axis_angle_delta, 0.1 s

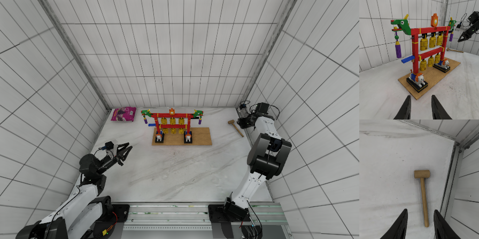R 492 -472 120, 61 7 -79, 27 -96 12, 35. L 278 213 183, 74 -67 -5, -67 -74 1, 30. Camera -47 -62 794, 64 1 -77, 0 -100 -1

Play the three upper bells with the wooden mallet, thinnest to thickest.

right position: -1.1 -0.8 -2.4; rotation: -0.34 0.93 0.14 10.2; gripper: 3.6
left position: 0.1 0.0 0.2; rotation: 0.20 -0.94 0.27 0.3; gripper: 3.0
